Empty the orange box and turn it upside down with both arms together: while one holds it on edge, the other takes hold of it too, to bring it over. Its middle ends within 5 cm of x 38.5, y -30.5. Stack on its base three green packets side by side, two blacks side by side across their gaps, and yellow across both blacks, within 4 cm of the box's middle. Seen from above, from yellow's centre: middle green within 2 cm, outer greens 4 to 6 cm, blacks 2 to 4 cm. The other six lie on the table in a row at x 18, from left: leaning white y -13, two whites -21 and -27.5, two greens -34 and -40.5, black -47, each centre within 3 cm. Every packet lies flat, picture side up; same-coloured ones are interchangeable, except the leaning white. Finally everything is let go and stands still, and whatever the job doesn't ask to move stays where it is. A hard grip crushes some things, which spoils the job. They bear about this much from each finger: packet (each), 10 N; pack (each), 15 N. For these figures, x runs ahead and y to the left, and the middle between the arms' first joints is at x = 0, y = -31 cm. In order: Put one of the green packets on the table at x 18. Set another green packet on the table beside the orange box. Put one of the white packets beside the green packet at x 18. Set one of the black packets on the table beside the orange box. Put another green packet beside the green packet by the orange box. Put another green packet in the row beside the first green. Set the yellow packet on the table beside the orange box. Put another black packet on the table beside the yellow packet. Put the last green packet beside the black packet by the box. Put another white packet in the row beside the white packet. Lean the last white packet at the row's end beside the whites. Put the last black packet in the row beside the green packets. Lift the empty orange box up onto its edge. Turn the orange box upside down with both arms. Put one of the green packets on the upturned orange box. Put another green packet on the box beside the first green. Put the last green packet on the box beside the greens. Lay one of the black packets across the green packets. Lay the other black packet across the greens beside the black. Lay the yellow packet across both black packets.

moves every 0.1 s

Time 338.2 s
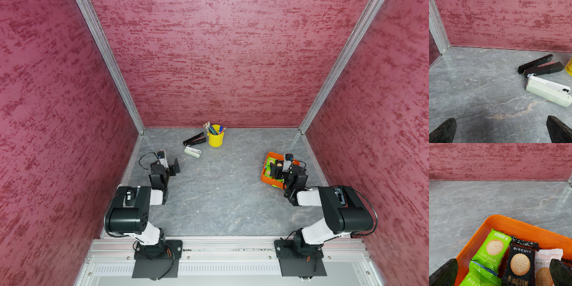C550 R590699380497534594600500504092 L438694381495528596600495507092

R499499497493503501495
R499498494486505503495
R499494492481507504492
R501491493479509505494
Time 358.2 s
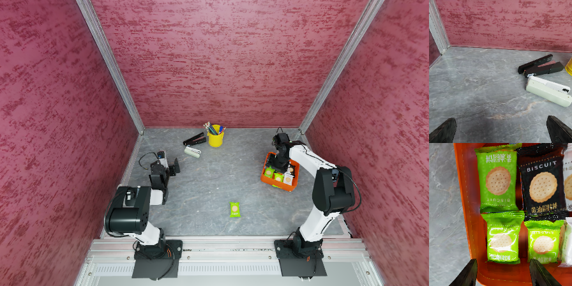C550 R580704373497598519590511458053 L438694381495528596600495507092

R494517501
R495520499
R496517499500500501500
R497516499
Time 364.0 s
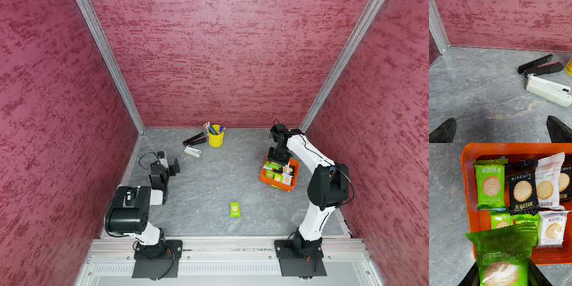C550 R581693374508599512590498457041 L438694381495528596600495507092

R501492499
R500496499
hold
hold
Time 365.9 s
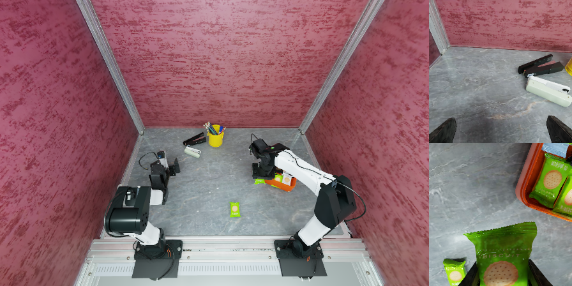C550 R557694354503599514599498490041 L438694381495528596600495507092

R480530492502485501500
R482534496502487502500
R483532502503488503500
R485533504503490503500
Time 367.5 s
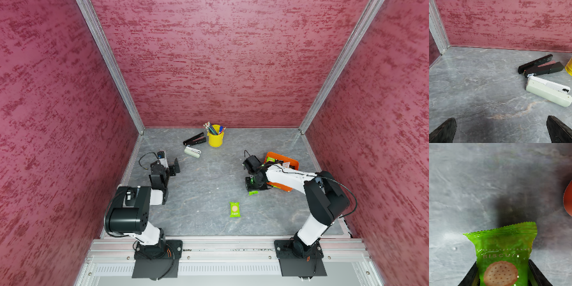C550 R552718351499599517600500508041 L438694381495528596600495507092

R496512498
R496510498498499500507
R497510498498499499507
R497510498498499499505
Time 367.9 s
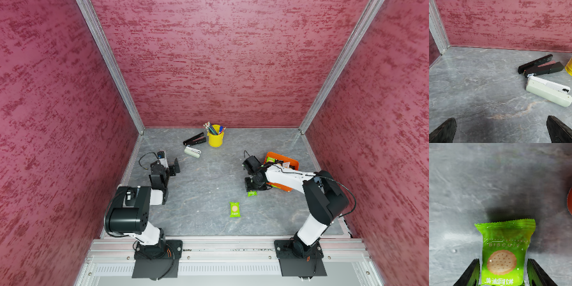C550 R552719351499599517600500509047 L438694381495528596600495507092

R498509498
R499505499
R499502499
hold
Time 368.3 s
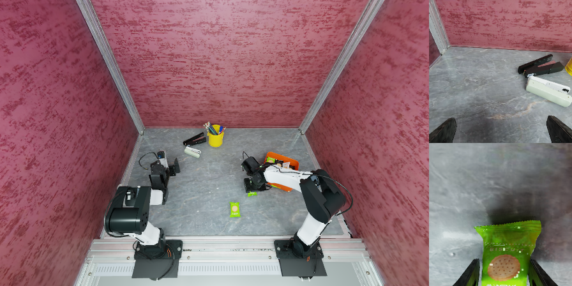C550 R551720351499599516600499509048 L438694381495528596600495507092

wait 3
R501487500
R501474500
R503457501500504500505
R503441506502507501505
R511429507503511502500
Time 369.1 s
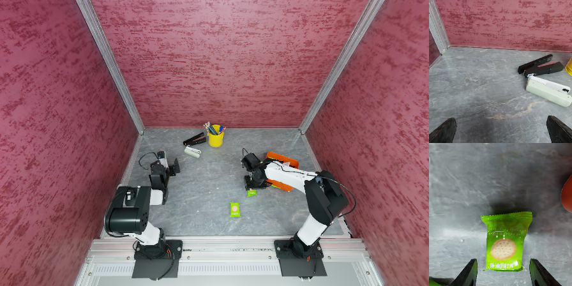C550 R551714350500599514600498509052 L438694381495528596600495507092

R520427505502514501500
R535442503500515500500
R544457502499514499500
R548470501498513498500
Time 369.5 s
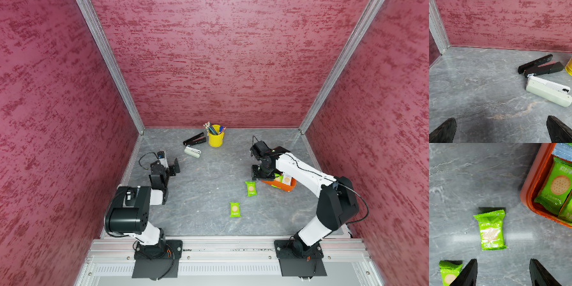C550 R557697354500599516600500496052 L438694381495528596600495507092

R547478503499510499500
R545480507501508500500
R544482509502506501500
R544483509503506501500
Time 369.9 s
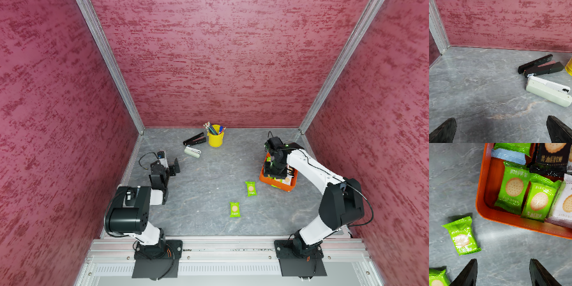C550 R574695356504599512598498481052 L438694381495528596600495507092

R543484510503505501500
R543484511504505500500
R542490511504505500500
R540495512504506500500
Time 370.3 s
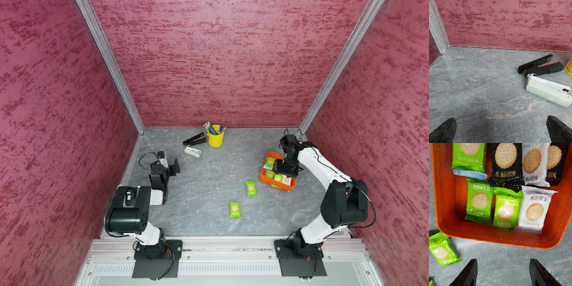C550 R587695358505599511596498473052 L438694381495528596600495507092

R537500513504506500500
R526501512504504500500
R518508509503503500500
R512512507502502500500
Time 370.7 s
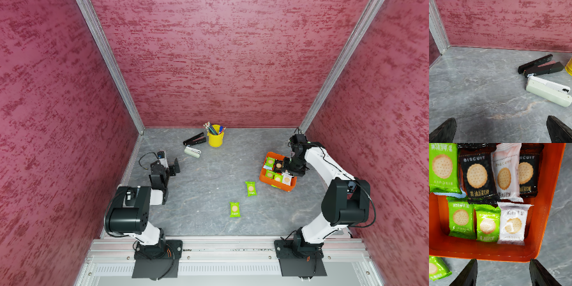C550 R597697361506599513594499467052 L438694381495528596600495507092

R511515505501503500500
R512514505501503500500
R511510505502503500500
R509507505502502500500
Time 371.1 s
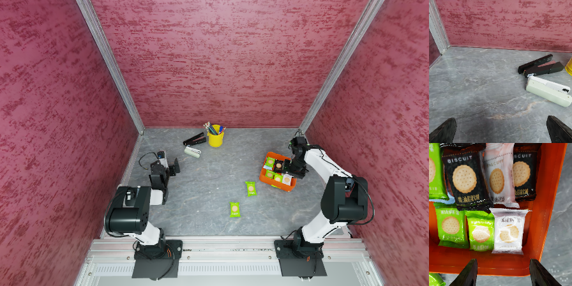C550 R599701362506599513593499464052 L438694381495528596600495507092

R508506505502502500500
R508506504
R508507503501502500500
R508506503
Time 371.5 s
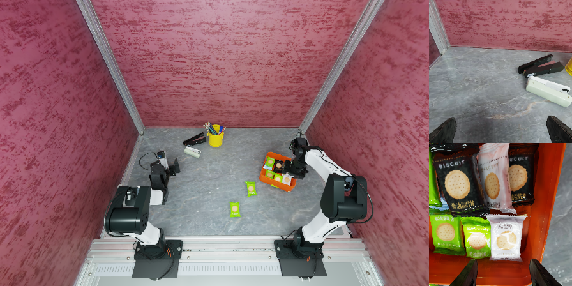C550 R601704363506599513593499463052 L438694381495528596600495507092

R506503503
R505501502
R504499501
R504499501
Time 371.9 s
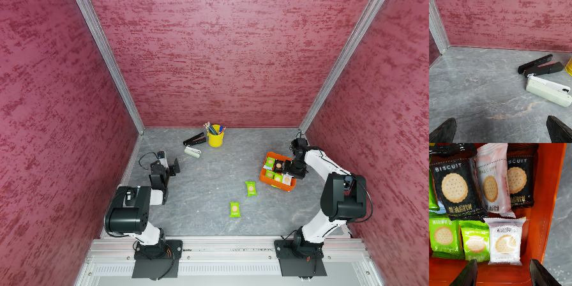C550 R601705363506599513592499462052 L438694381495528596600495507092

R504499500
R504499500
R503499500
hold
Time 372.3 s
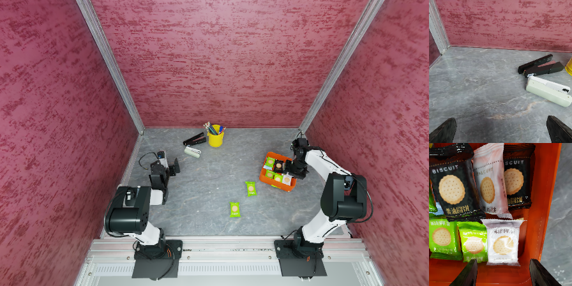C550 R602705363506599513592499462052 L438694381495528596600495507092

hold
hold
R497505499
R494510499501501500500
R496517498
